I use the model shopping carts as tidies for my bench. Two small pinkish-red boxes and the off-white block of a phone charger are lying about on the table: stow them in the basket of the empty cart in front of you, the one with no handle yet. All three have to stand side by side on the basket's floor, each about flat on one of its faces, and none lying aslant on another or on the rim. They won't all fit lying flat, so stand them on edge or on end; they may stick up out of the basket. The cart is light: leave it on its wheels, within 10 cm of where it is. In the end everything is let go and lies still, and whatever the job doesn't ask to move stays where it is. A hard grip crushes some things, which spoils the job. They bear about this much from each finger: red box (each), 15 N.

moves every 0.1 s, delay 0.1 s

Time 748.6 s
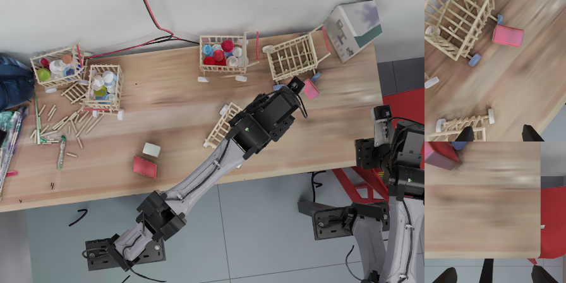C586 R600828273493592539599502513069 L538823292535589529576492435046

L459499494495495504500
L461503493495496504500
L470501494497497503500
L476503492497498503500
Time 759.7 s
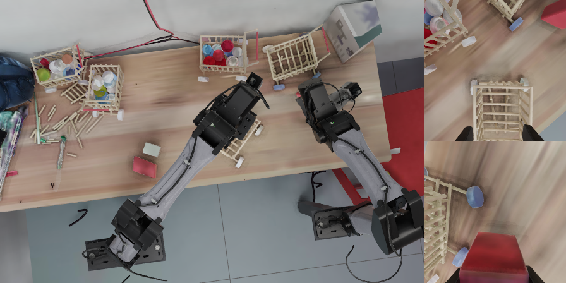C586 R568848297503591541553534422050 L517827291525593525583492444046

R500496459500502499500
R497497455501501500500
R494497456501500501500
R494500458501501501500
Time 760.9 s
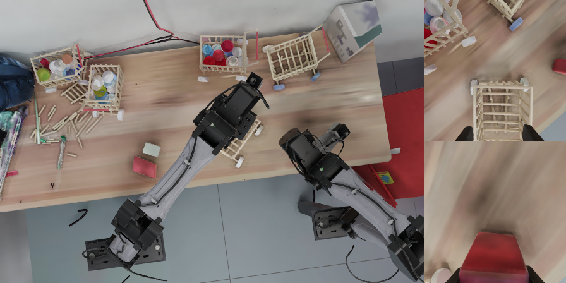C586 R563855273502592538559530425050 L517827291525593525583492444046

R502499502502503501500
R502499501502503501518
R502499501502503501518
R501498501502503501511
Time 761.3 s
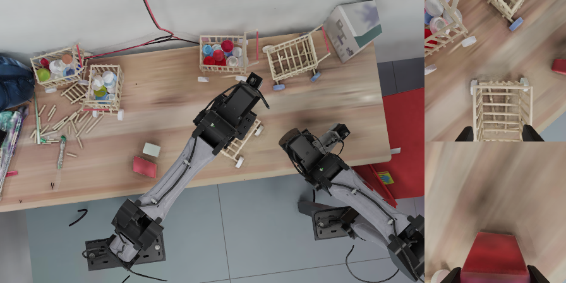C586 R563855273502592539559530425067 L517827291525593525583492444046

R501498501502503501500
R501498501501502501500
R501498501
R503494498
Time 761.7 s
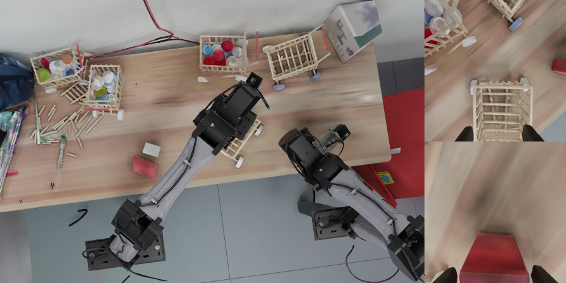C586 R563855273502592539558531425068 L517827291525593525583492444046

R505491495
R508485492
R510482489499501499500
R515475486497501497500
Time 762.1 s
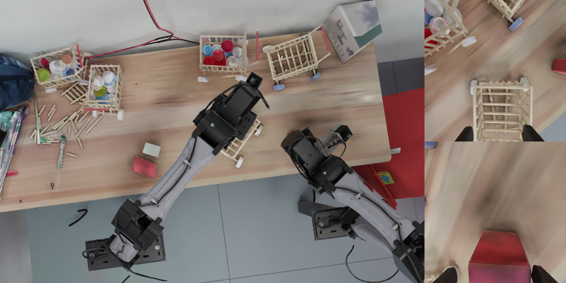C586 R564852273500591542556535425068 L517827291525593525583492444046

R518468485496502497500
R525462488497504498500
R532462488497506498500
R535469487496506497500
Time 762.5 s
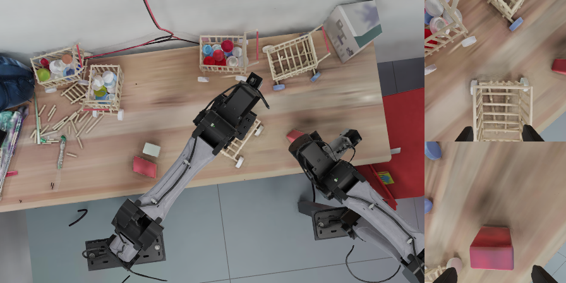C586 R569842270501591542553535423068 L517827291525593525583492444046

R538472486495506497500
R539474487495506498500
R541473487496507499500
R526480488495502499500
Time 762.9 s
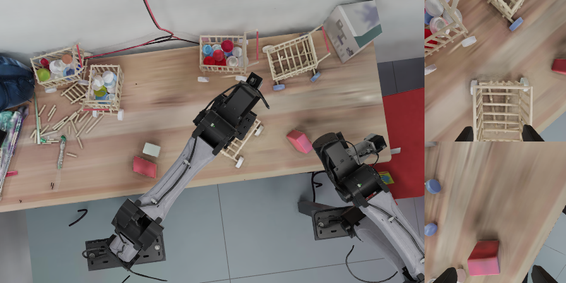C586 R582835269508591542542535416068 L517827291525593525583492444046

R524480488494501500500 L509503498503502502522
R527480490494502500500 L519505497506504503522
R533476491494505501500 L526507497508505503512
R533473490496504502500 L535511493510506504500
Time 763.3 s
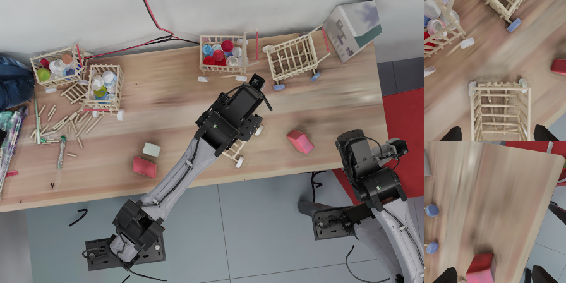C586 R593829267514591538533532411068 L521828289525593527581495442067

R531472490497503502500 L537513491510507505500
R530472490498502503500 L538515490511507506500
R518478492498498503500 L527512494508504505500
R515480494499498502500 L527510495509504505500
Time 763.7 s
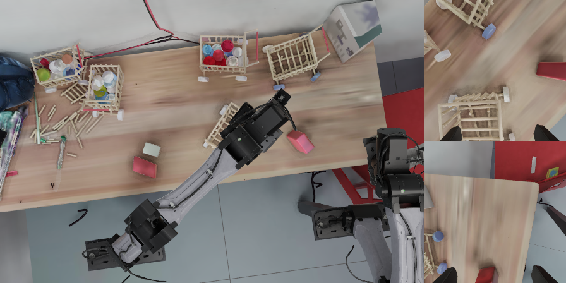C586 R606822266519591536520532408068 L534833284523592531575504433067

R514482496500499502500 L529508495510505504500
R519479498501502501500 L535508493511506504500
R514482500 L531507493509506504500
R504488501500497502500 L532507492509506504500
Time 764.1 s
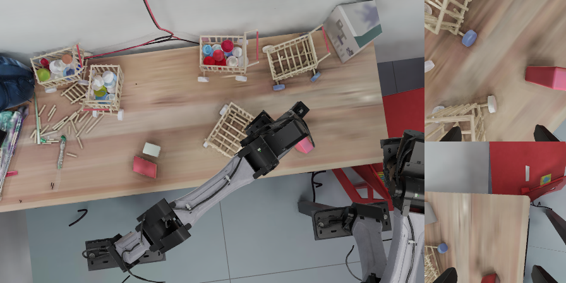C586 R613817264522591536515533407068 L543837280522591535569511429067

R497494501499495503500 L530506494509506504500
R494496501499495503500 L531506494510506504500
R495495502499496503500 L529507492509506504500
R495495502500496503500 L518504496507505504500
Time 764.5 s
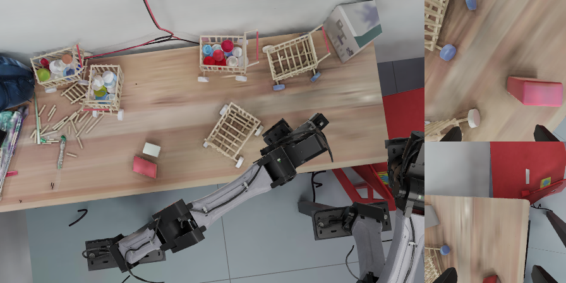C586 R613816264522591536516533407068 L553840276521590539564517425067

R495495502500496503500 L514503499506504503500
R496495502500497502500 L512501500506503502500
R497497501 L512502499505503502500
L513503496505504502500
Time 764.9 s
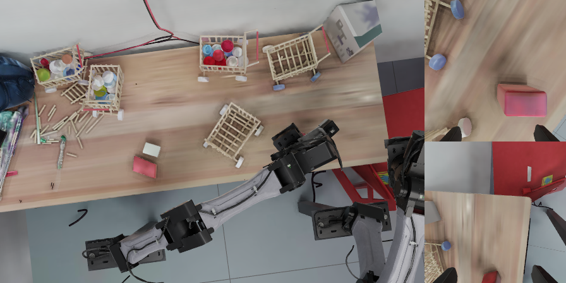C586 R612815265519591537518533407068 L557842276521589541562520424067

L512503496504504502500
L511502498504503502500
L510501499504503502500
L509502498504503502500
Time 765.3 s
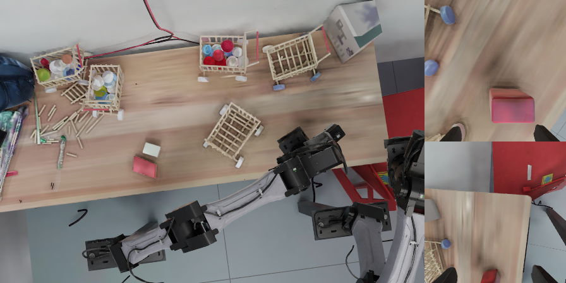C586 R612815264518591536518533407068 L561843274523588541560521423067

L507503497504503503500
L505502498504502503500
L503501500503501503500
L500500500503501503500
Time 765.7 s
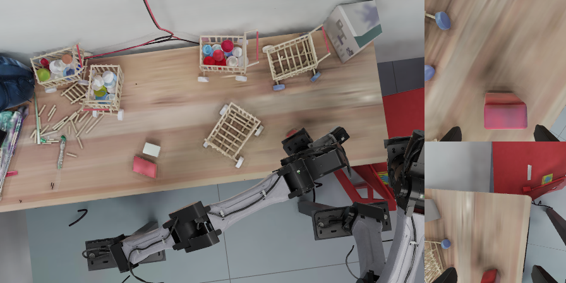C586 R612815264518591536518533407068 L563843273523588542559522422067

L498500501503501503500
L497502500502501503500
L497502499502501503500
L497502499502501503500
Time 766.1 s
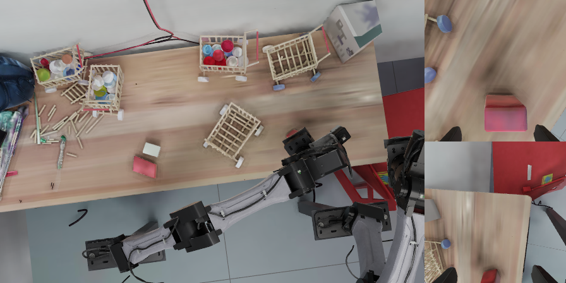C586 R612815264518591536518533407068 L563843274523587543559523422067

L498502498
L498503498
L497503499
L497503500
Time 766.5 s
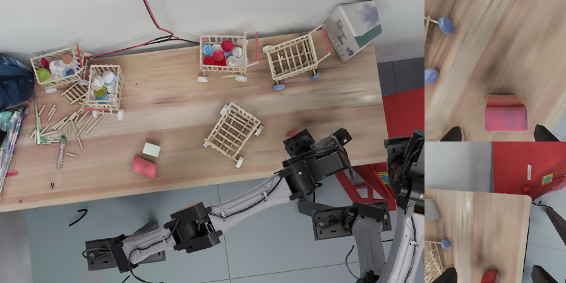C586 R612815264518591536518533407068 L563842274522587545558525422067

L497503500
L497503499
L503506500501499498500
L508507501504498495500
L511510502505498494500
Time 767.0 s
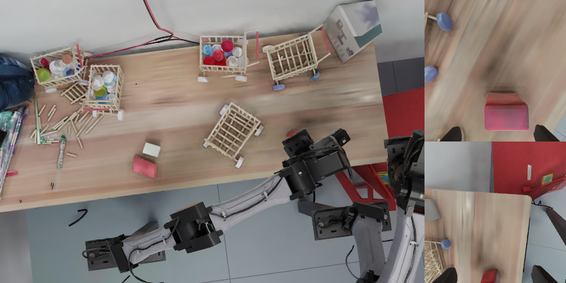C586 R612815264518591536518533407068 L562846273519588544557527422067

L514507503505499492500
L515498504504499491500
L512496506503498491500
L510495507503498492500
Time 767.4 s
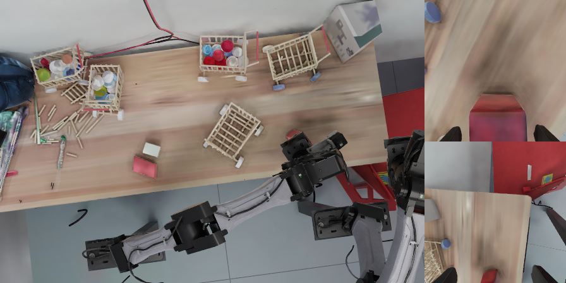C586 R612815264518591536518533407068 L563852273520587546557528422067

L507498506502498493500
L507497506502498494500
L506495506502498494495
L505495507502498494495
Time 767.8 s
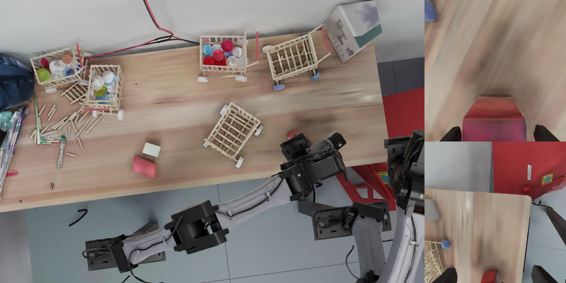C586 R612815264518591536518533407068 L563854273521586546557528423066

L503498506501498495495
L502497506501498496500
L505493506501499495500
L506491506502499495500
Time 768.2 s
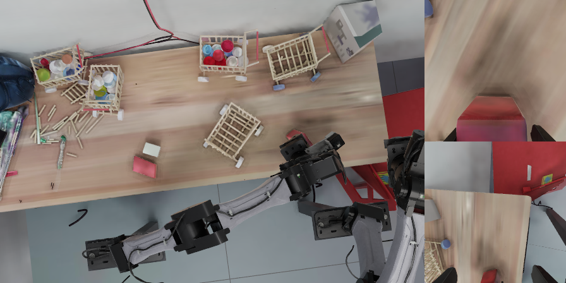C586 R612815264518591536518533407068 L562856272520587546557528422061

L506491506502499495500
L506492506501498495500
L505492506501498495500
L505492505501498495500
L505492505501499495495
L504493504501499496495
L502494504501499497495
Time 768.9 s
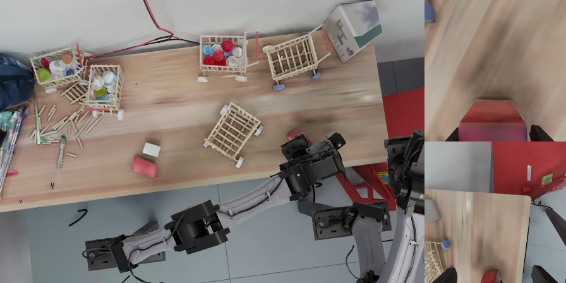C586 R612815264518591536518533407068 L563855273522586547557527423057

L500495503500499498495
L499495502500499498495
L499496500500499499495
L500496499500500499495
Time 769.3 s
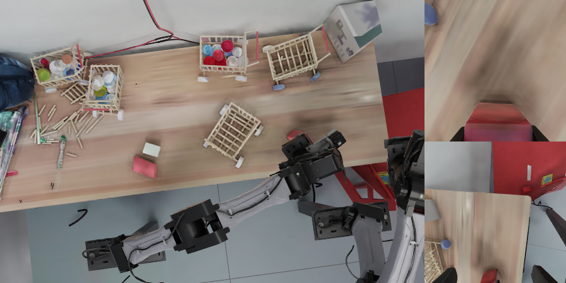C586 R612815264518591536518533407068 L563856274522585547558527423051

L501494499
L501494499
L501494499
L501494499
L501495499
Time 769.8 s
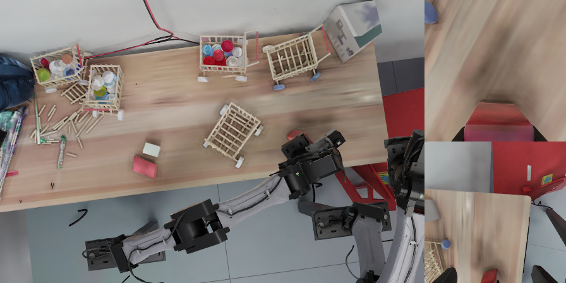C586 R612815264518591536518533407068 L563855274522585547559527424050

L501496499
L501499499
hold
hold
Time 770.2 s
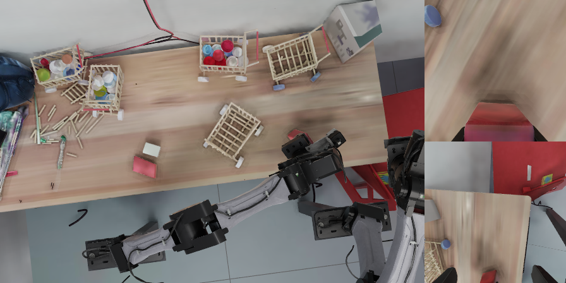C586 R612815264518591536518533407068 L563854274523585547559527424050

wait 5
L500501499500500500506
L500501499500500500506
L500501499500500500505
hold
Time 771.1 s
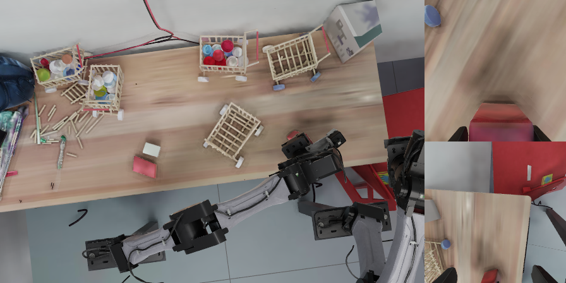C586 R612815264518591536518533407068 L563854274523585547559526424055

hold
hold
L500500500500500500495
L500500500500500500495
